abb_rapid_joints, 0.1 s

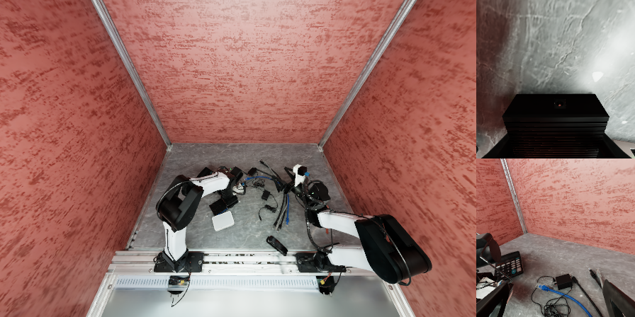R joints 12 81 17 65 -25 10, 342 -155 206, 79 62 1, 61 -78 -15, 92. L joints -35 112 71 -48 -1 20, 280 109 18, 1 1 -100, -82 -57 -1, 67. Camera -54 59 800, 64 -1 -77, 0 -100 1
T_ROB_R: MoveAbsJ [12.5,80.7,17.4,65.3,-25.2,10.3], vmax, fine, tool0;
T_ROB_R: g_MoveTo 92.0;
T_ROB_L: MoveAbsJ [-35.3,112.2,70.8,-48.3,-0.7,20.5], vmax, fine, tool0;
T_ROB_L: g_MoveTo 66.6;

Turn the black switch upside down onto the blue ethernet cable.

T_ROB_R: MoveAbsJ [15.1,78.0,19.3,67.0,-32.3,13.0], vmax, fine, tool0;
T_ROB_L: MoveAbsJ [-35.2,111.7,71.7,-51.9,-0.3,21.0], vmax, fine, tool0;
T_ROB_L: g_MoveTo 52.0;
